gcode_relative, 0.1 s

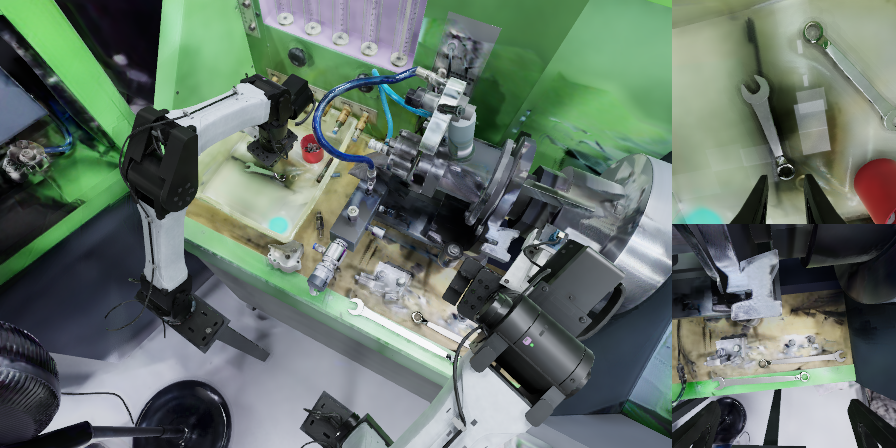R 283 -270 307, 48 2 -88, 2 -100 -1, 95. L 392 272 68, 0 22 -97, 100 -9 -2, 28. Camera 45 -152 853, 34 23 -91, 56 -83 0

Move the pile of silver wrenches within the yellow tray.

T2 G91 G1 X-1.6 Y1.0 Z0.6 A-0.6 B0.6 C-8.8 S27.9
